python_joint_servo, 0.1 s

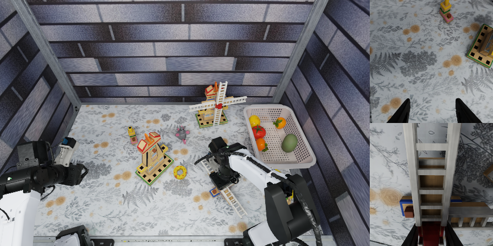R joints 22 86 55 -59 0 -7, 223 -213 53, -1 0 -100, 49 -87 0, 30. L joints 16 51 59 -66 15 22, 218 322 206, 56 -11 -82, -18 -98 0, 57. Camera -120 -59 874, 64 0 -77, 0 -100 0
right.servo_j([0.392, 1.499, 0.954, -1.028, -0.002, -0.125])
right.gripper.move(0.030)
left.servo_j([0.288, 0.889, 1.026, -1.149, 0.264, 0.392])
left.gripper.move(0.057)

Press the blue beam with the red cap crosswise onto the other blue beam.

right.servo_j([0.395, 1.479, 0.970, -1.055, 0.002, -0.130])
right.gripper.move(0.000)
